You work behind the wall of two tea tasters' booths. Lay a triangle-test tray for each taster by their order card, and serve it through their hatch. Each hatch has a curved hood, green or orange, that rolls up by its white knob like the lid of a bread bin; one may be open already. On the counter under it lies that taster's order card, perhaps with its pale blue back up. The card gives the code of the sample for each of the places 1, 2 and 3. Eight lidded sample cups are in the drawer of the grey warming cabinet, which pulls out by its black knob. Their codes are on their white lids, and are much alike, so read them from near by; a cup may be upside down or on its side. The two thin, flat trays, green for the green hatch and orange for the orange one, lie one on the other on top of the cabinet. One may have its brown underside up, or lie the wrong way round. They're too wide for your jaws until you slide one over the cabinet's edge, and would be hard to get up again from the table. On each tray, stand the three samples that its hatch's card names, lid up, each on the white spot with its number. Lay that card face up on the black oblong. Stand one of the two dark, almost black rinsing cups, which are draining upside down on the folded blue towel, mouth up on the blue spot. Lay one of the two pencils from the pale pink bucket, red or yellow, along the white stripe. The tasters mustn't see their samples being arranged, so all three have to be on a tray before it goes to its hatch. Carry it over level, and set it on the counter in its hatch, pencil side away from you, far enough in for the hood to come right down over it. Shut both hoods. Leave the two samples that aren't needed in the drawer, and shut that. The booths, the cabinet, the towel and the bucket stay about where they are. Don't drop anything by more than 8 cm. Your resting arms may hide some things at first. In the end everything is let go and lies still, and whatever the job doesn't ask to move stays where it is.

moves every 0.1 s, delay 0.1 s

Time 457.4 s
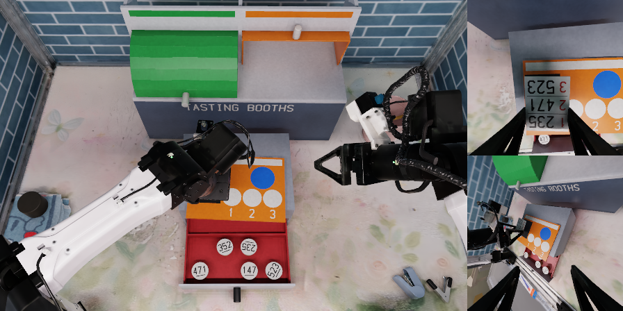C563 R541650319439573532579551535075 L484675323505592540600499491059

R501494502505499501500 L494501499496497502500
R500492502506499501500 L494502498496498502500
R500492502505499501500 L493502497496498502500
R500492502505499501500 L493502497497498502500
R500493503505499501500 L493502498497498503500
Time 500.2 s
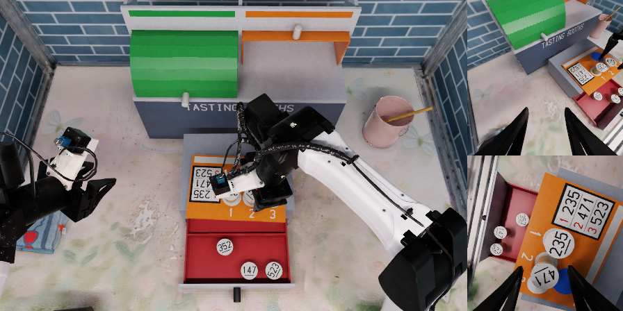C563 R507680313471595493468497595066 L438651317545563563581501441052

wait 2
R500502499
R500502499
R500500499 L504501499500503501500
R501498498 L508503497501507502500
R504489495497500498500 L515506494501513504500
R506481492496500496500 L522510491502519506500
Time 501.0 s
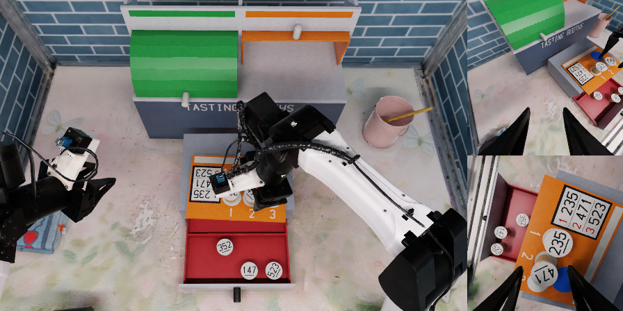C563 R507679313471595493468497595066 L439651317546563563580502439049

R505479497498503499500 L527513488502523507500
R506487501499506502500 L529515487502524507500
R512494504500512504500 L530515487502525507500
R516491507502517507500 L530515487502525507500
R521486507504520510500 L530516487502525507500
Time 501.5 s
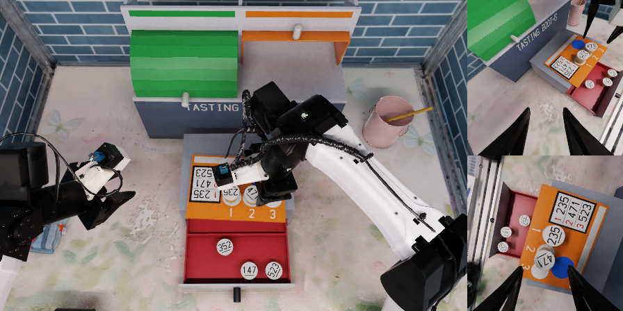C563 R509672314468595495474497597066 L450655313556566550560509420049

R522483508505522512500 L529516486502525507500
R523485508505522512500 L529516485502525507500
R524487508504522512500 L529516485503526507500
R524489507504522512500 L529516485502526508500
R525489506504523512500 L528517486502525508500
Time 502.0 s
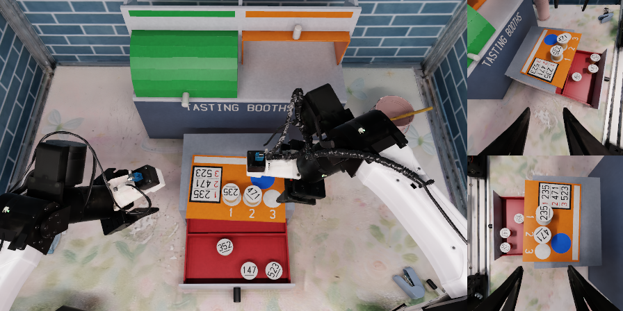C563 R521666314458591509502492600066 L462661308564570532530516406049

R525489505504523512500 L527516486502525508500
R526489506505523512500 L526514487503524508500
R526490507505522512500 L526512488504524508500
R527490507504522511500 L526510489505525508500
R526490507504522511500 L525509490505525508500
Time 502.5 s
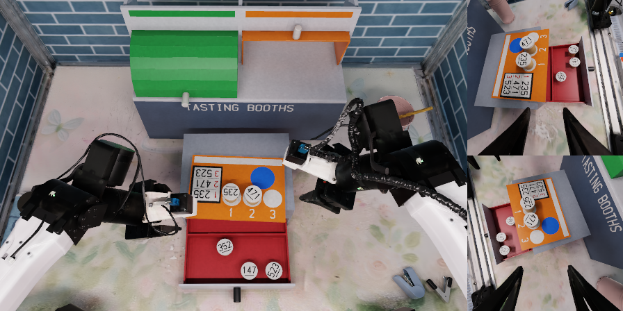C563 R534662314453584525532490594066 L475669300564576510496516401049

R527490506504522512500 L525510490505525508500
R528491505505523512500 L526512489504525508500
R530490505505523512500 L527513488503525508500
R530489505506523511500 L527513488503526508500
R531489506506523511500 L527513488503526509500
